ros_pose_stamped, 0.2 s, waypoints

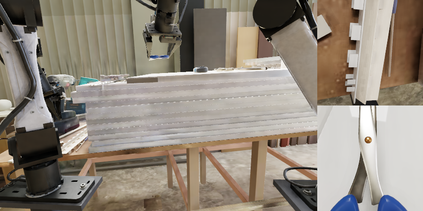R 290 72 310, 58 25 -78, 38 -93 -2, 65. L 203 419 121, 15 -24 -96, 19 -95 26, 13. Camera -305 11 253, 97 12 -20, 11 -99 -5
right_pose: {position: {x: 0.2896, y: 0.0717, z: 0.3098}, orientation: {x: -0.926, y: -0.178, z: -0.325, w: 0.074}}
right_gripper: {position: 0.0650}
left_pose: {position: {x: 0.2034, y: 0.4192, z: 0.1208}, orientation: {x: 0.985, y: 0.105, z: 0.062, w: 0.127}}
left_gripper: {position: 0.0128}

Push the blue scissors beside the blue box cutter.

right_pose: {position: {x: 0.2978, y: 0.0554, z: 0.3062}, orientation: {x: -0.939, y: -0.095, z: -0.326, w: 0.051}}
right_gripper: {position: 0.0243}
left_pose: {position: {x: 0.2035, y: 0.4192, z: 0.1208}, orientation: {x: 0.984, y: 0.105, z: 0.061, w: 0.127}}
left_gripper: {position: 0.0133}
